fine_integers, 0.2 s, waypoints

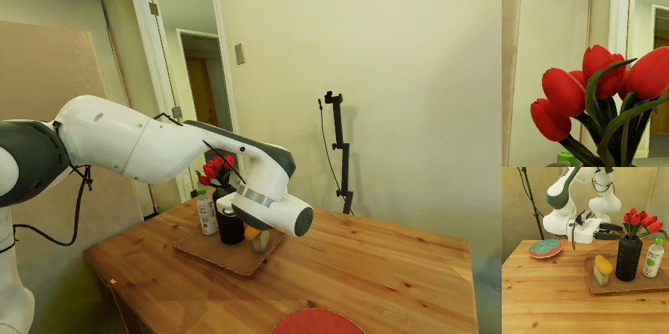R 596 -36 232, 35 94 -1, 94 -35 5, 78. Camera 79 -544 502, 75 60 -28, 59 -80 -13
59561,-3627,23228,-14581,-10749,-14966,7844

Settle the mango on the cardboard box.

58456,-6730,23136,-14663,-10780,-14909,7980
